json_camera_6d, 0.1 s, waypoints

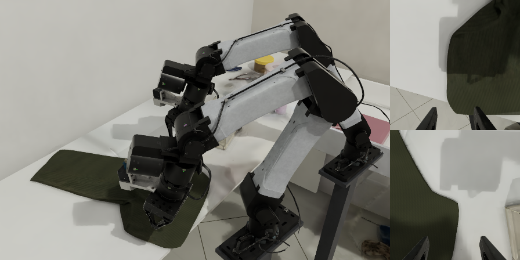R -44 8 1048, -30 67 67, 58 -43 69, 57. L -76 189 807, -29 73 62, 38 -51 77, 41. Camera 687, 0 -83 -56
{"right": {"position": [-0.044, 0.008, 1.048], "rotation": [-0.753, -0.603, 0.264, 0.584, -0.427, 0.690], "gripper": 0.057}, "left": {"position": [-0.076, 0.189, 0.807], "rotation": [-0.879, -0.461, 0.126, 0.378, -0.510, 0.773], "gripper": 0.041}}

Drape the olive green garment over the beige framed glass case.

{"right": {"position": [-0.037, 0.024, 1.056], "rotation": [-0.765, -0.580, 0.280, 0.590, -0.458, 0.665], "gripper": 0.058}, "left": {"position": [-0.078, 0.189, 0.808], "rotation": [-0.869, -0.478, 0.127, 0.395, -0.515, 0.761], "gripper": 0.040}}
